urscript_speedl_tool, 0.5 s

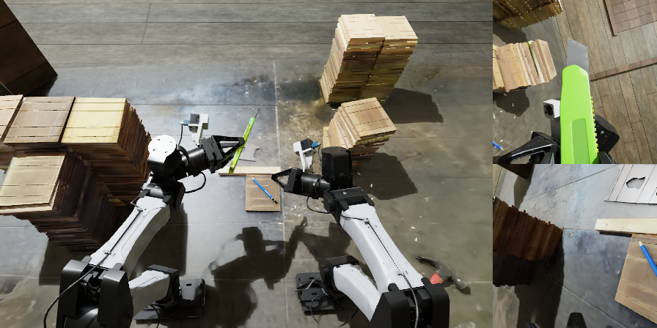R 75 685 383, -77 46 44, 60 76 25, 0. L -25 563 410, 91 -1 42, 11 -96 -25, 33. Camera 875, -1 85 53, 100 1 0

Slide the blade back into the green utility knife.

speedl(in_tool([0.043, -0.095, -0.027, 0.51, 0.54, 0.61]), a=5) # right
rq_move(255) # right
speedl(in_tool([0.000, 0.000, 0.000, 0.00, 0.00, 0.00]), a=5) # left
rq_move(255) # left
